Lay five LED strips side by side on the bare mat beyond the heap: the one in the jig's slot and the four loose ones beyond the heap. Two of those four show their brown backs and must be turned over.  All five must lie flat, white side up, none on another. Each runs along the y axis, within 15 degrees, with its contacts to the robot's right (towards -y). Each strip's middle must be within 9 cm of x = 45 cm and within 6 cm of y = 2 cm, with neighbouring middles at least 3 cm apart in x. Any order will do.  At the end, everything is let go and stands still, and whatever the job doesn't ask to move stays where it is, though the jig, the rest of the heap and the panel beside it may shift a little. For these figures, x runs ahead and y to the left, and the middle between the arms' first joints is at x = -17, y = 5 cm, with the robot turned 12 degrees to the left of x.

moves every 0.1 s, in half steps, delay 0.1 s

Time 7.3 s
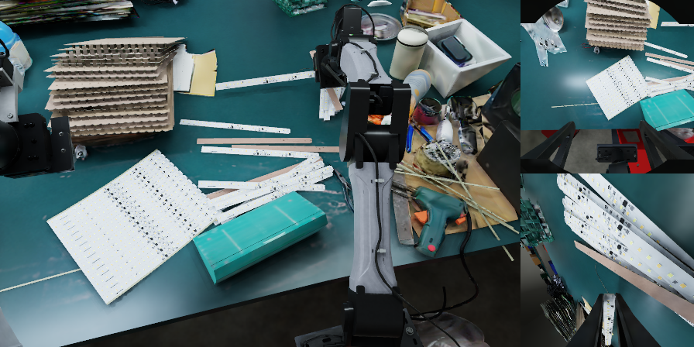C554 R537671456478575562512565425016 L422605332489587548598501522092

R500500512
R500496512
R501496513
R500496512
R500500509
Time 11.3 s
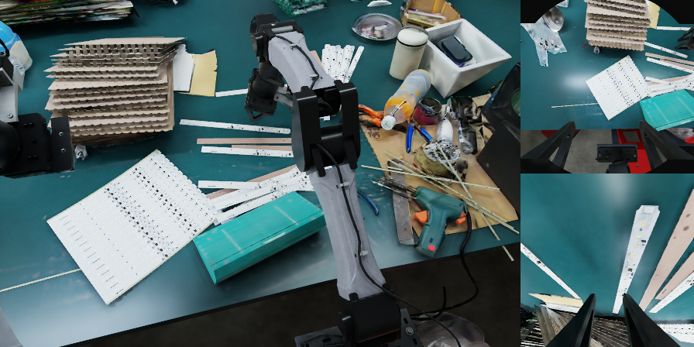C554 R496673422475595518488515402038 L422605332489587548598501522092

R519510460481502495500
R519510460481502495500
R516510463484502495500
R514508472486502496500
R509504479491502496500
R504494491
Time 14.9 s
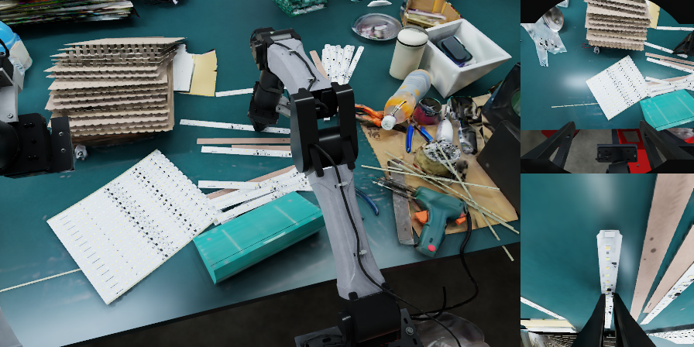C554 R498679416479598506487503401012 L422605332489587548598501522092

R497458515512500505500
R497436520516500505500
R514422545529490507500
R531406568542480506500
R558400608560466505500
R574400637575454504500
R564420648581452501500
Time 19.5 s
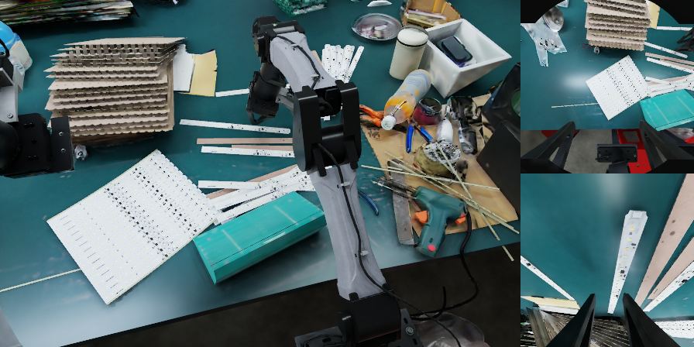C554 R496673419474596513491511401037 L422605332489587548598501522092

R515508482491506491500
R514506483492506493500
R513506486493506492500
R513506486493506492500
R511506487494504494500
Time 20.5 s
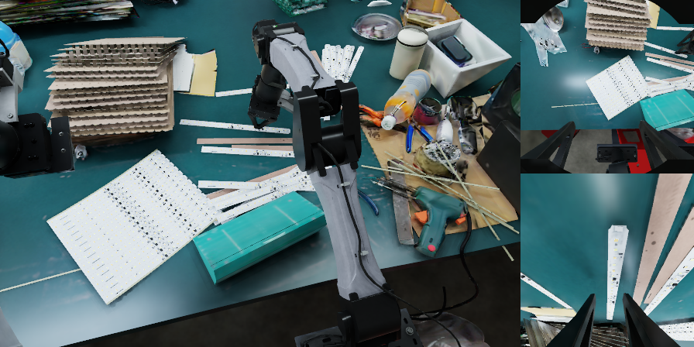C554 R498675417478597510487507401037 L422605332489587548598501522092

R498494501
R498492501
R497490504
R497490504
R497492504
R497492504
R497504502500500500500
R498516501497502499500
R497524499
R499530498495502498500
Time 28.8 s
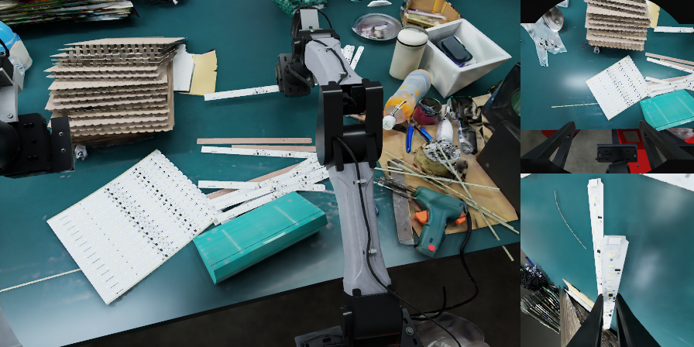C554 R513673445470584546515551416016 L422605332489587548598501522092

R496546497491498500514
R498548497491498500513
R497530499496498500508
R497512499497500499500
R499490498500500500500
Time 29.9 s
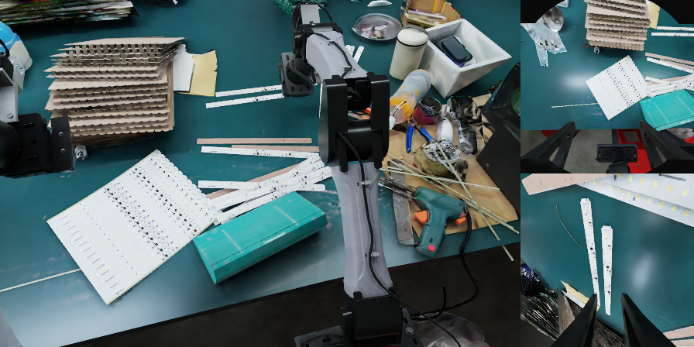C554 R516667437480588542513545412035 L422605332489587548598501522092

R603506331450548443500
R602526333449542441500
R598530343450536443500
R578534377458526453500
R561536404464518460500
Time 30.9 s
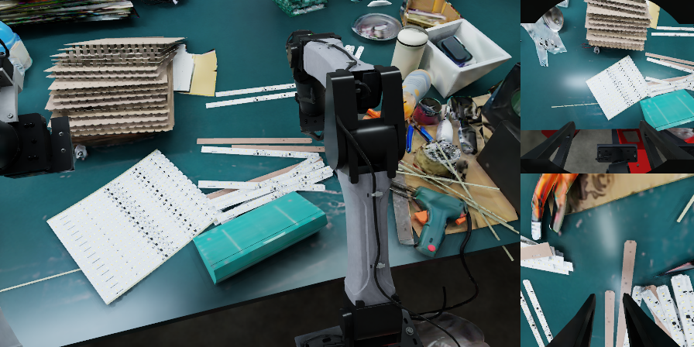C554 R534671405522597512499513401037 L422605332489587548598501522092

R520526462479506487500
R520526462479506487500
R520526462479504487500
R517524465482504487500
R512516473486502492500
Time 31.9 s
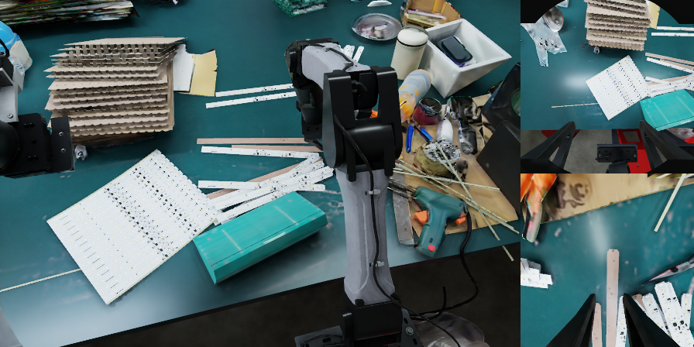C554 R537675400528596502497503400037 L422605332489587548598501522092

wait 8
R501510502498500501500
R504522500496500500500
R503528498493500499500
R503526498
R502522499496500500500
R503518501497500499500
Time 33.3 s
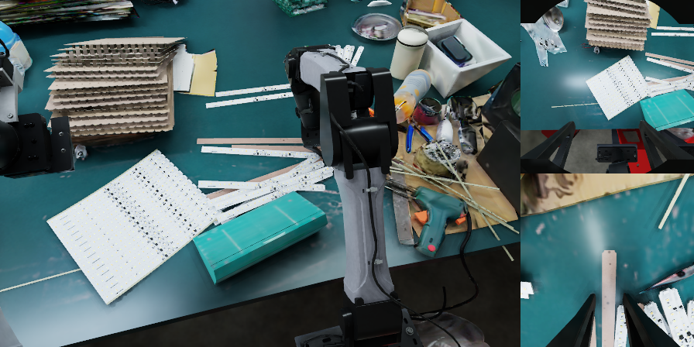C554 R537679399529596498497499400037 L422605332489587548598501522092

R503524498496500500500
R504530495493500499500
R504530495493500499500
R504530495493500499500
R503530496
R503530496
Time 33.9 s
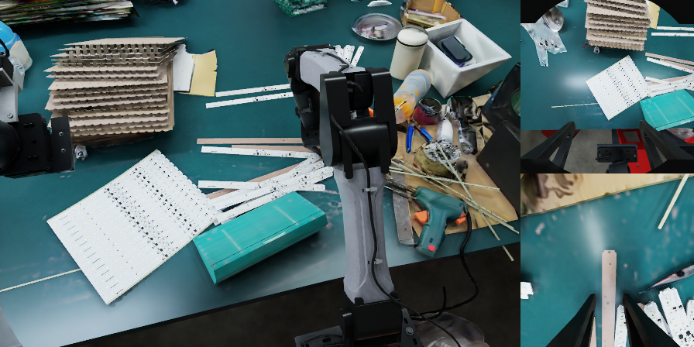C554 R537679399529596497497498400037 L422605332489587548598501522092

R504530495
R504530495
R504530495
R503530496
R504530495
R504530495
R504530495
R503530496
R503530496
R504532495496500500474
R504534495496500500474
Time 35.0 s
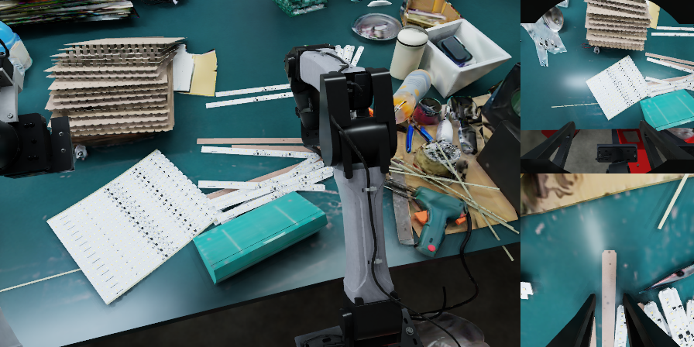C554 R537679399529596498497498400031 L422605332489587548598501522092

R503534489493500499486
R501534486491500500495
R501534486491500500495
R504534486491500500495
R501508493498500501505
R500482500504500503500
R499464519509500504500
R501442538515500503500
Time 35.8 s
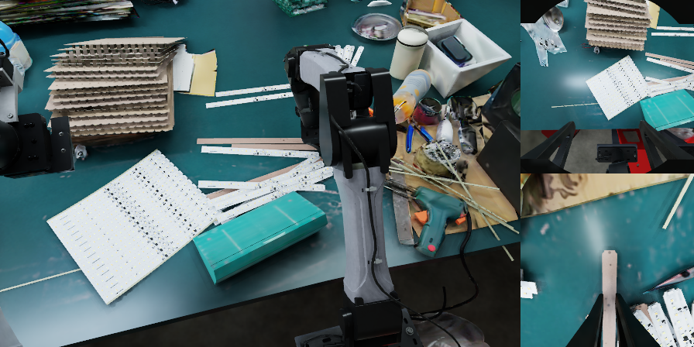C554 R537679400530596499497500400016 L422605332489587548598501522092

R494404538523500503500 L504502511505500497460
R490378526527500503500 L510506522508498493460
R473370506540480503500 L525512553520498482475
R455350502558462502500 L539518583530496472495
R439350513575444507500 L566520619544498455500
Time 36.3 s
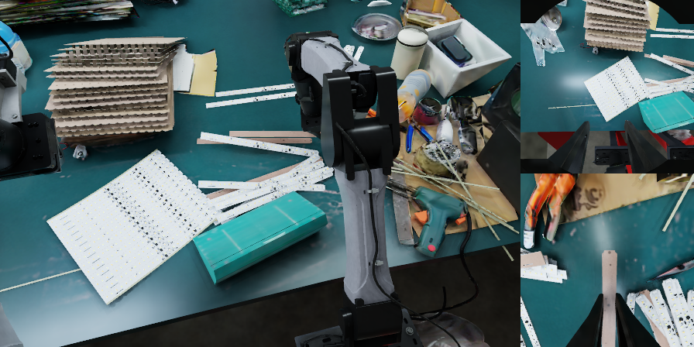C554 R536670402528596508500508400016 L423608335491587549597497522050

R429362542587432513500 L581516642556496444500
R434390558590428521500 L599512653560498430500
R433406560586424528500 L611504658561500420500
R424402565587422536500 L620492646555504414500
R419386568591420543500 L624492637550510408500
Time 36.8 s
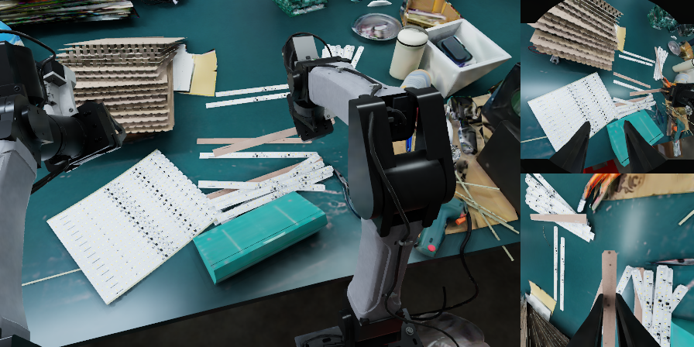C554 R525659398508588546534541415016 L439620357519572566589459519049

R418376566590418551500 L626496615537518406500
R414368559588416556500 L626498595530524406500
R409364551584414561500 L622492567523530409500
R405360539582412564500 L619488546518536412500
R403362527575410568500 L610488521512542418500
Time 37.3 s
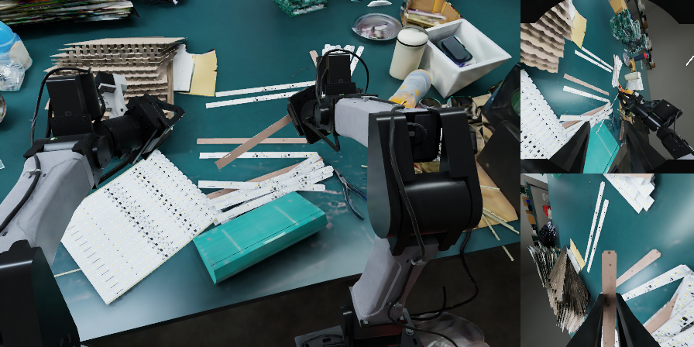C554 R516654404461565565542575449016 L462629375556543571555417507049

R403380515568408570500 L602490503507548423500
R404394501558408571500 L590494480503552432500
R406386495554410573500 L580496462501556440500
R418372493551422563500 L563492453502554453500
R431366488550436552500 L550492447503550464500
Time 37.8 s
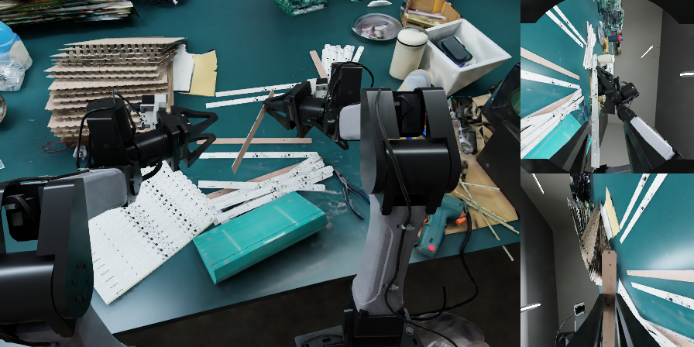C554 R501650408416527546518595476016 L478636375584514553514401505049

R448376481545452537500 L536488453504540475500
R456392479541464525500 L527492458505532484500
R468412479537472516500 L519492469504522491500
R480424484533480509500 L514496476504516495500
R489432488531486506500 L511502483502510499500
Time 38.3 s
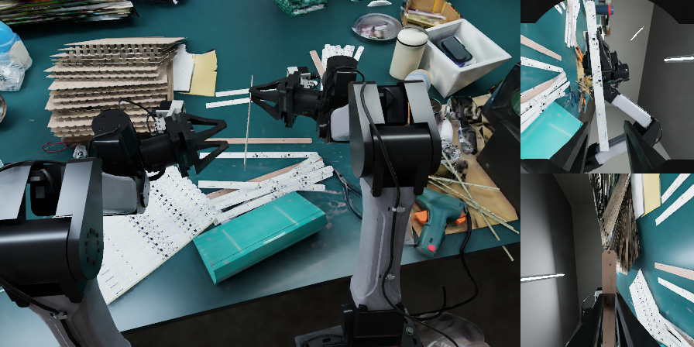C554 R494642407405506531502599486016 L483635370593501537501400503049

R490438490530488504500 L508508486500508500500
R490440490530488504500 L508512489
R491440491530490504500 L506510490
R491446491527492503500 L505510493
R493458492522494502500 L504510495
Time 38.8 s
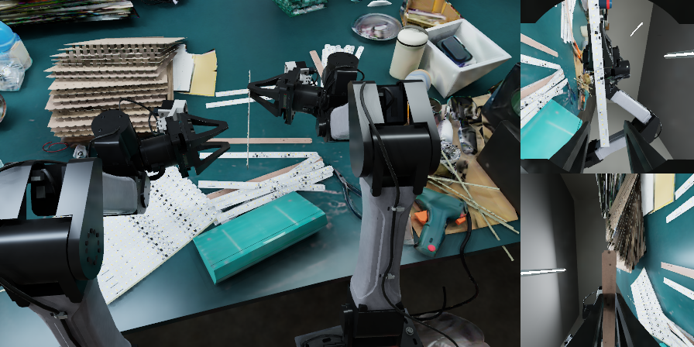C554 R493639407404503528501600491016 L484634369594501534500400502049

R497468495514496501500 L503506496
R501474497512498500500 L502504499
R502480499507500501500
R502486499
R502488499
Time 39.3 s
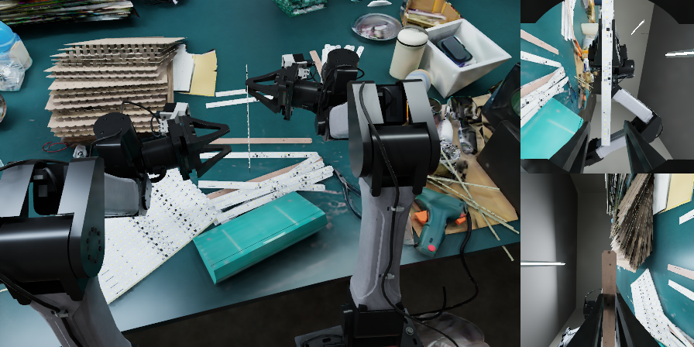C554 R492635406403500525500600498016 L484635368595501533500400502049

R503490501
R503494501
hold
R501504502
R501504502
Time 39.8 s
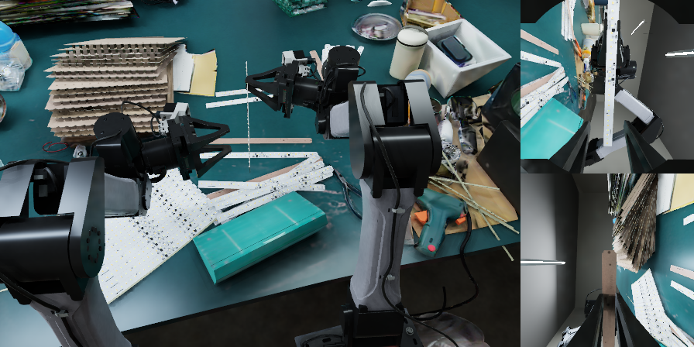C554 R492634406403500525500600500016 L484635368595501533500400502049

R501504502
R501504502
R501504502
R501504502
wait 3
L504498503
R500504500500502500500 L510498501502498499500
L526498502504498500500
R500504500502500499500 L538498502507498501500
L544500505505496502500
L543500508504494500500
L531502510503492501500
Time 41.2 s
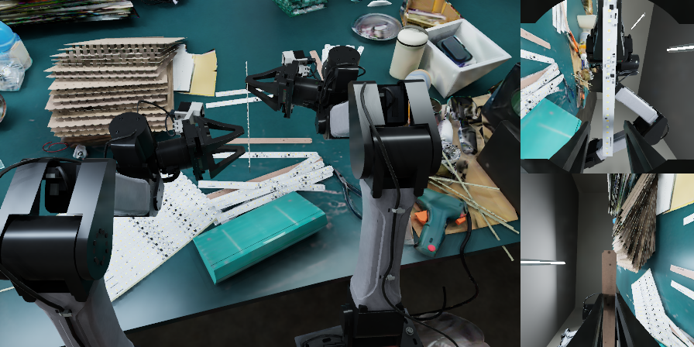C554 R492634406403500525500600500016 L492635367596501529500400500049

L518502513503490501500
L505500513503490501500
L498500513503492501500
L494500510503492501462
L496500509503494501462
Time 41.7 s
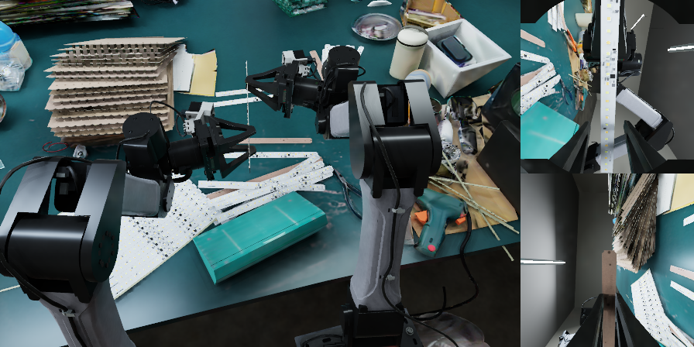C554 R492634406403500525500600501016 L496635367595500530500400500040

L496500509503494501480
L496500509503494501494
L496500509503494501494
L496500509503494501494
L496500509503494501505
L497500506
R502502499497500499534 L497500506
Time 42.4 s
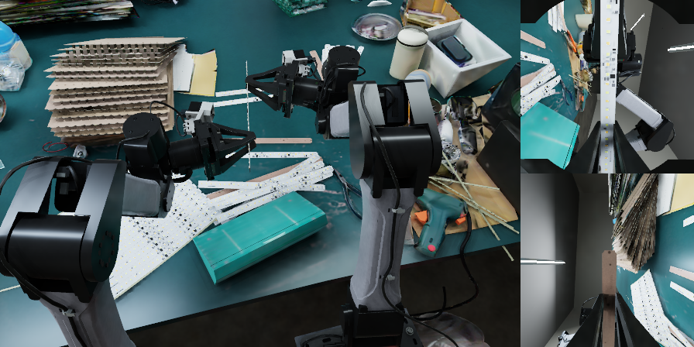C554 R492634406403500525500600502016 L496635367595500530501400499017

R501502497497500499534 L497500506
R511502496497500499519
R523500492 L501500493
R534500488496500500500 L503502501504504503500
R548500483494500501500 L503504510507502505500
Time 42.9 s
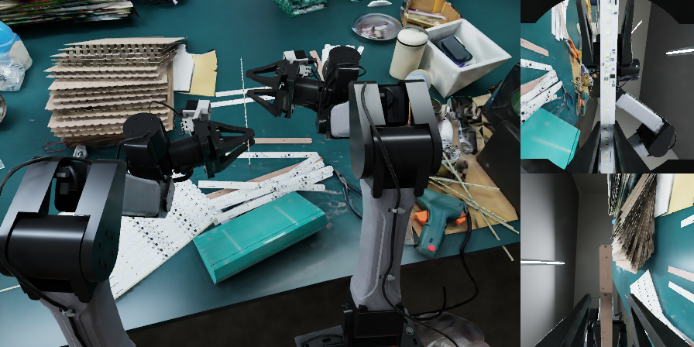C554 R493634406403500526501600501049 L495635370594500535501400498017

R538498495485508502500 L504508537521496513500
R524498505477514499500 L505510563532492521500
R515516524461526496500 L505512596549486535500
R518538540448538492500 L507518611559482545500
R528562551437550485500 L507528615565482555500
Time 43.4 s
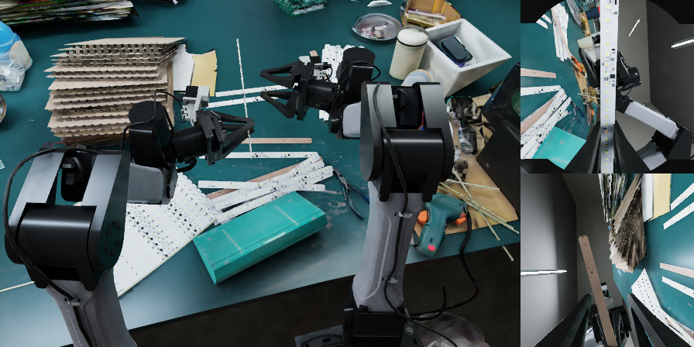C554 R500636407406504534501599489049 L495636380591503540513403478017

R535574554433558478500 L507536615565482564500
R545570544434562468486 L504542610563486572500
R551562534437562462486 L501544605562488578500
R562556513442560452493 L498546595557494583500
R571554497442558445500 L495550585555498586500
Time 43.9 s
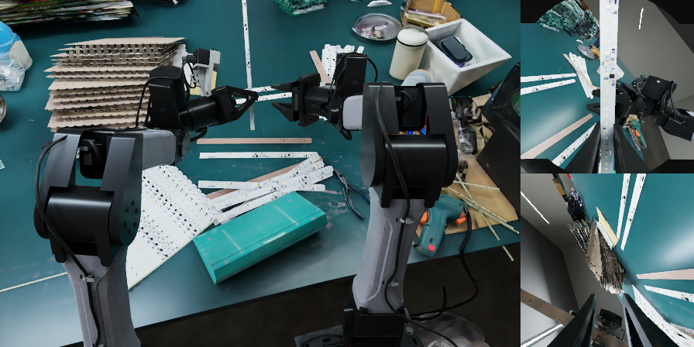C554 R508651415425537555504586449036 L495640403582517555551434445017

R582552475443554438500 L492554576548502590500
R590548457442552434500 L490554568544506592500
R597540437444546428500 L488554557538512593500
R605534421444542424500 L484556550533518596500
R607524408445536421500 L479558537525522598500
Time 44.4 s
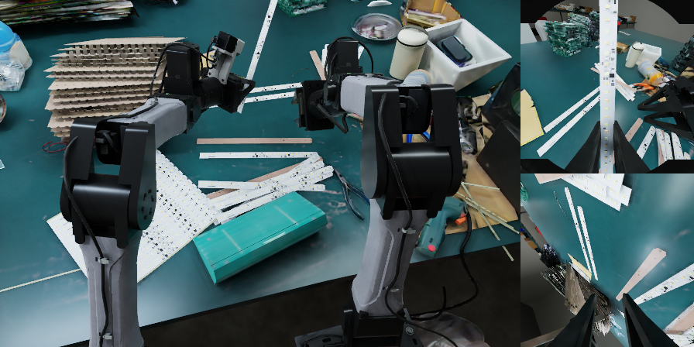C554 R521661410464577553511560421036 L492646420566538565573491432017

R611514399445530421500 L476560527519526599500
R602504404450524427500 L472566511510530600500
R593496412456518433500 L469568501503534599500
R571492431465512446500 L459578484493536598500
R552490446472506458500 L452584472483538597500
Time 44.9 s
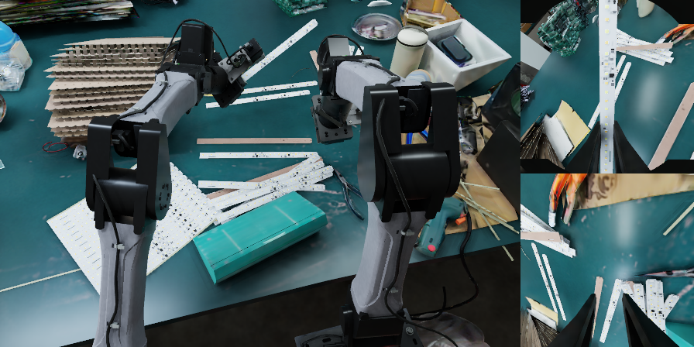C554 R537665396506595530516529406036 L486652429544561566551543426017

R534492463480504472500 L454602459471532580500
R523494476488504482500 L459616454463524562500
R515494485490502487500 L476608452464516538500
R509496488492502490500 L487588457469510522500
R509496491493502492500 L499548466480506509500
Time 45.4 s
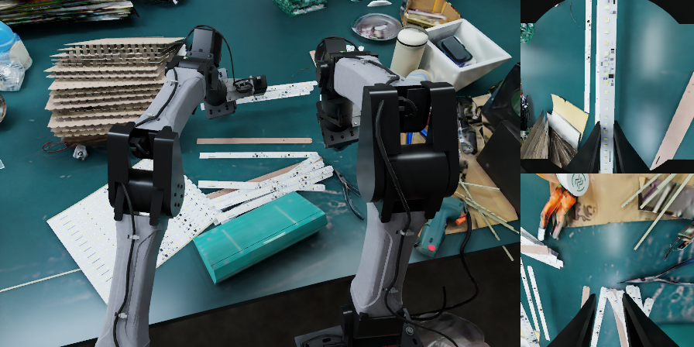C554 R542664391517596523517520404036 L478669426521583552518549415017

R507496492495502491500 L507514480489502501500
R506496494496502493500 L512498489494502497500
R503500494495502496500 L514498488494502497500
R503502496 L514498488493502495500
R501506497 L514498488493500495500
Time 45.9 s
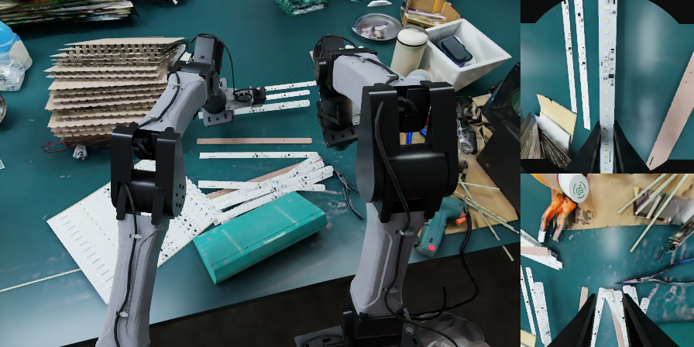C554 R543662390520596521518518403036 L477673424518586548515546412017

R501508497 L515500490494500494500
R500508500 L513506490495500496500
R500508500 L509508491495500496500
R500506500 L506506494495500496500
L503506496495500496500
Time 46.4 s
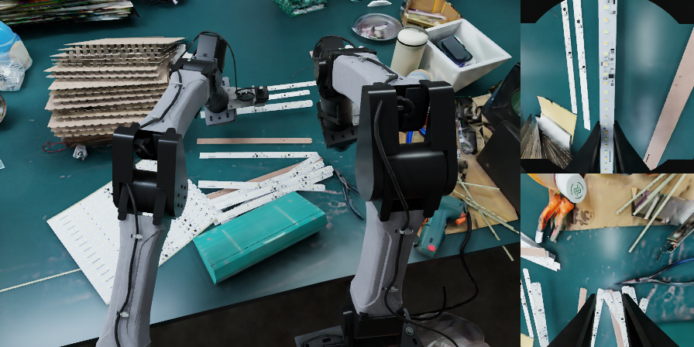C554 R543663390521596520517517403036 L479672424519586547514545412017

L501504497
hold
L499496503
L497496504
L497496504
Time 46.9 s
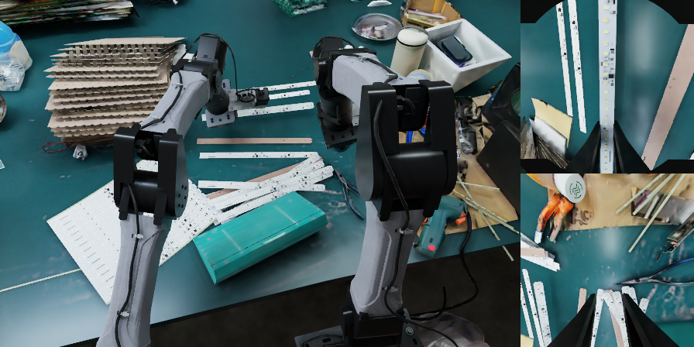C554 R543663390521596520517517403036 L479674423520587545514543411017

L497496504
hold
hold
hold
hold
hold
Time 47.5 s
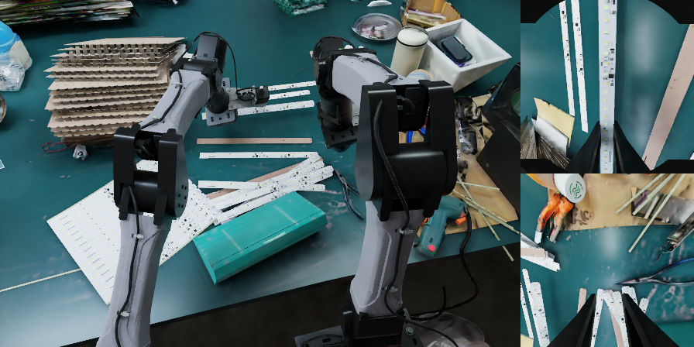C554 R543663390521596520517517403036 L480673423521587546515543411017

L496510500
L490516503499498503500
L491522500
L493528499497500502500
L493526499
L493530499
L493526499497500502500
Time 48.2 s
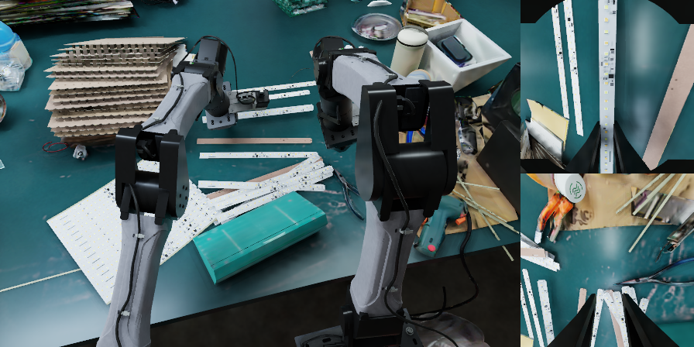C554 R543663390521596520517517403036 L479676423520588544515542410017

L494524501
L494522501499500503514
L494514501499500503512
L494498501501500502508
L495482498503500501500
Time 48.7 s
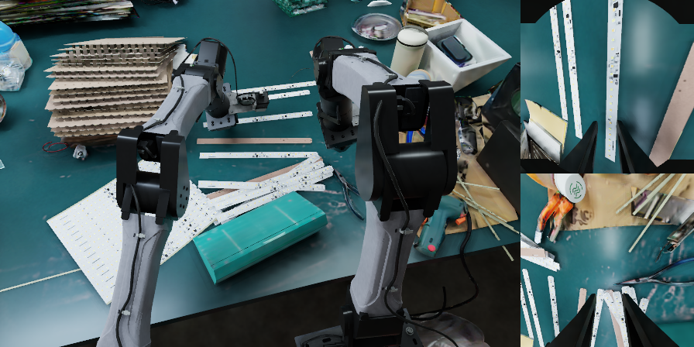C554 R543663390521596520517517403036 L479677424520587545515542411028

L497456502507498501500
L497432504511498499500
L512408500512486477500
L525386495514472456500
L537362489514462435500
L544342496520454420500
